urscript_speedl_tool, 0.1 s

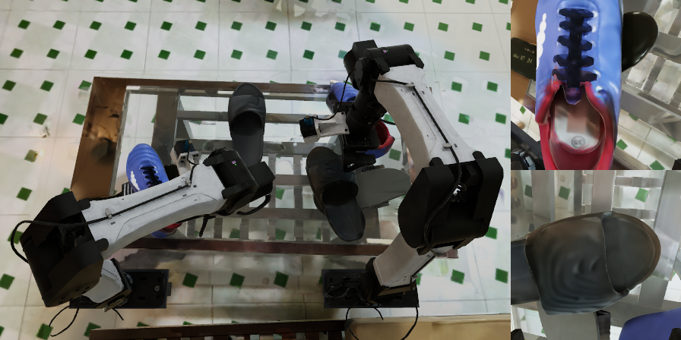R 203 720 293, -9 98 -20, -5 20 98, 94. L -146 729 178, -54 82 18, 82 46 34, 93. Camera 850, 1 95 32, 100 -1 0

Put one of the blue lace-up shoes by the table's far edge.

speedl(in_tool([-0.017, -0.023, -0.013, 0.03, 0.15, -0.28]), a=5) # right
rq_move(0) # right
speedl(in_tool([-0.002, -0.003, -0.002, 0.02, 0.02, 0.00]), a=5) # left
rq_move(0) # left
